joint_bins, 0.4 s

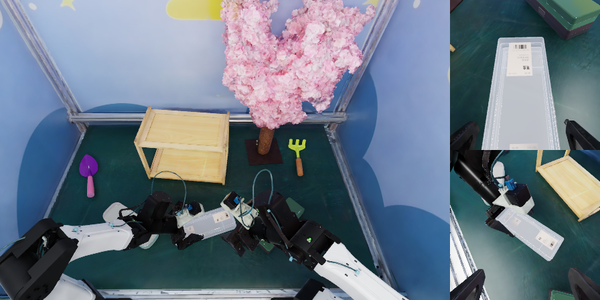R joints 43 51 48 -40 -9 -9, 182 -94 203, 42 62 -67, 83 -56 0, 91. L joints -38 89 33 12 25 22, 242 24 53, 26 -74 -62, -95 -33 0, 91. Camera -112 -62 890, 63 -1 -78, -1 -100 1

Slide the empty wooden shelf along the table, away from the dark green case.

128 128 128 128 128 128 255 124 105 145 84 104 136 254
